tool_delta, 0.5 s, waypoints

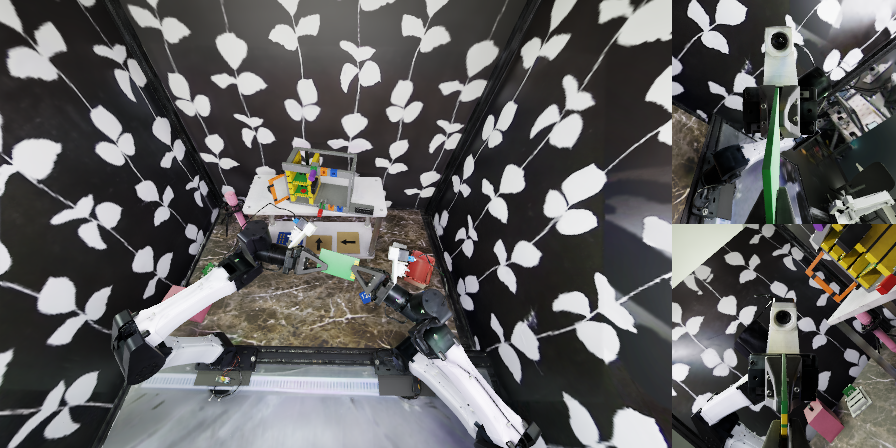R 63 515 277, -83 -25 50, 16 75 64, 6. L -25 523 290, 97 0 -26, -17 -75 -64, 3. Camera 908, 2 77 64, 100 -2 0

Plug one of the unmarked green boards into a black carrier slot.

R500500500499501500513 L499498500500500499497
